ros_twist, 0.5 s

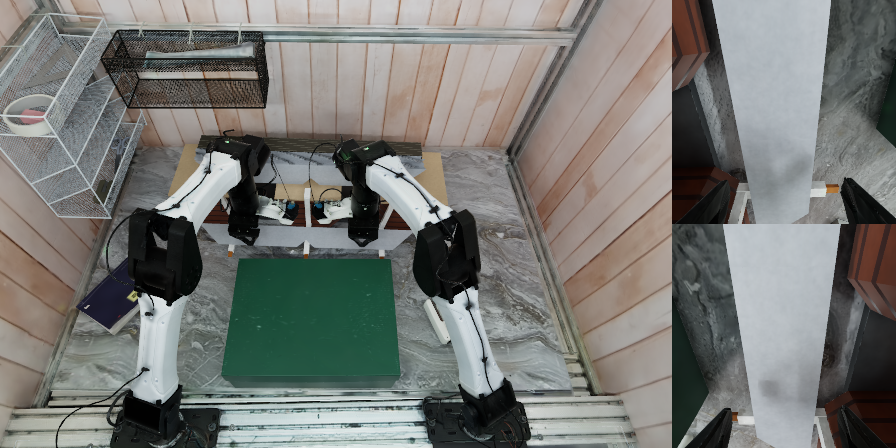R 412 -95 86, 0 0 -100, 100 -6 0, 74. L 422 168 86, -2 0 -100, -100 7 2, 74. Camera -123 -11 898, 56 -2 -83, -2 -100 1

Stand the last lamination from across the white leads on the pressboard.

right_twist: {linear: {x: 0.001, y: 0.001, z: -0.038}, angular: {x: 0.01, y: 0.00, z: -0.03}}
right_gripper: {position: 0.074}
left_twist: {linear: {x: 0.006, y: 0.003, z: -0.037}, angular: {x: 0.00, y: -0.01, z: -0.02}}
left_gripper: {position: 0.073}
